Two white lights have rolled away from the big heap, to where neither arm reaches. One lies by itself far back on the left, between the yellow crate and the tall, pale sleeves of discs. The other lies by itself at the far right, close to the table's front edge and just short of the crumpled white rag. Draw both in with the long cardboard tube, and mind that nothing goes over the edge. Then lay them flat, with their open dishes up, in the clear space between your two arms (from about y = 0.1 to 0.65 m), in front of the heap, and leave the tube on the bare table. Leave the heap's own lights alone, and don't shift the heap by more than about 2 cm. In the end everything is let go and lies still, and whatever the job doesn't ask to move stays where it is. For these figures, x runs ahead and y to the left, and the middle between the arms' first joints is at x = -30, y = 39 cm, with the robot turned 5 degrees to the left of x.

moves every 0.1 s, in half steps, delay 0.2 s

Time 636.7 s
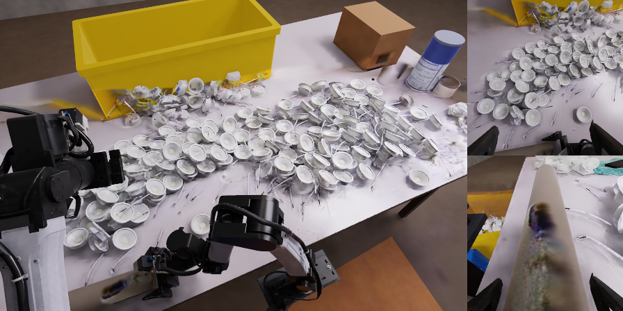C552 R433711301412537470468500595091 L427620339488572568599500516091

R500504504
R500504504
R500504504
R500504504
R500504504
R500504504
R500504504
R501502503
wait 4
R497486501501502503500
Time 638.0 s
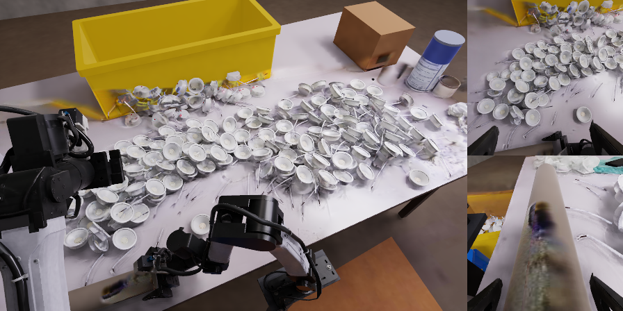C552 R433712301412538470468501595091 L427620339488572568599500516091

R496470500502500507500
R493456502502500511500
R489440502502500516500
R490426505504502517500
R491416507504502519500
R504404517502510511500
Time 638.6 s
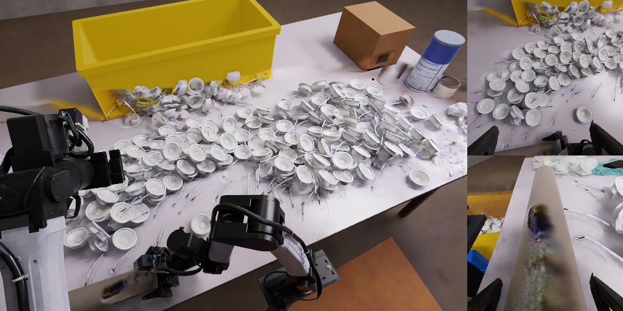C552 R433710301412537471469500595091 L427620339488572568599500516091

R518396526500516504500
R530382544499524502500
R537374559499530502500
R543396570499534502500
R545416573499534502500
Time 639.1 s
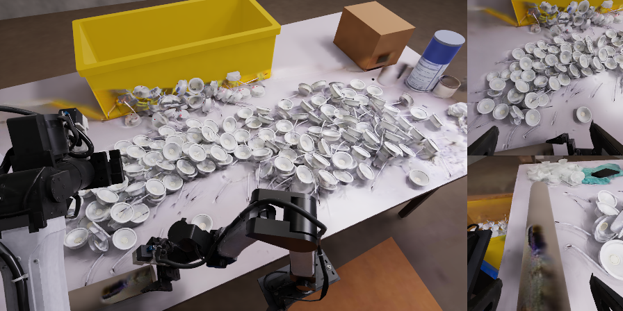C552 R437695304411539478476501597091 L427620339488572568599500516091

R546438574498534499500
R533454554499524502500
R535458554501524503500
R543466560500526500500
R552464572500530500500
